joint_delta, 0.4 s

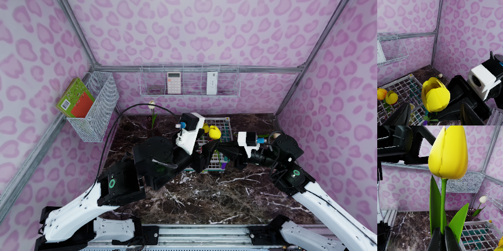R joints 34 57 59 5 -43 -5, 203 -32 430, 23 97 6, 96 -24 14, 4. L joints -70 70 99 -37 -23 -10, 181 9 512, 68 -72 -13, -71 -69 13, 55. Camera -81 59 886, 63 1 -77, 0 -100 -1

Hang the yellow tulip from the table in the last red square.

R500500500500500500496 L517520500531521495501
